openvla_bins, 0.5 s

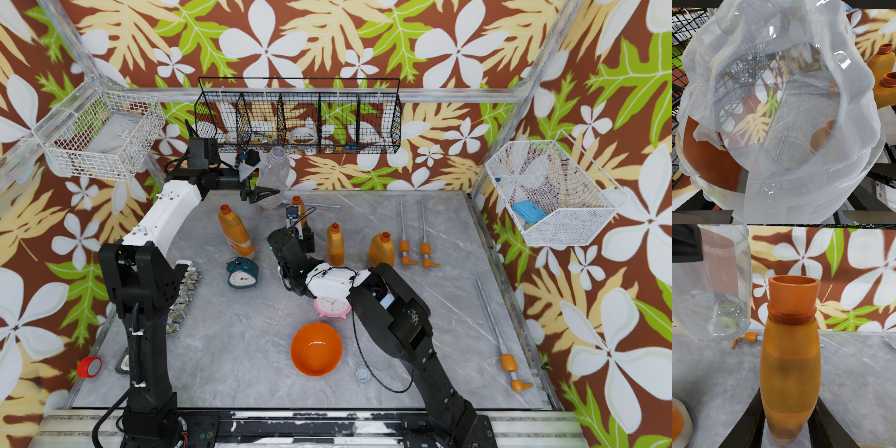R -110 3 860, -1 -60 80, 100 -1 1, 37. L -175 -124 812, 88 -6 47, 25 91 -34, 73. Camera 800, 0 -63 -78

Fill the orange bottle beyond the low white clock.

128 128 128 128 128 128 42 128 128 128 129 129 128 164
